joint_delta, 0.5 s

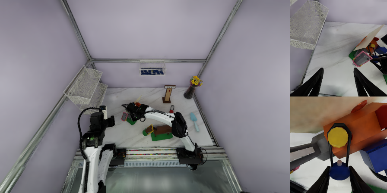R joints 62 125 113 -57 13 33, 275 129 122, 36 20 -91, 45 -89 -1, 41. L joints 5 33 51 -57 -1 -1, 202 325 249, 77 8 -64, 10 -99 0, 71. Camera -125 63 892, 63 -2 -77, -1 -100 1

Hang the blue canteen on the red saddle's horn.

R518420312705560498459 L500500500500500500501
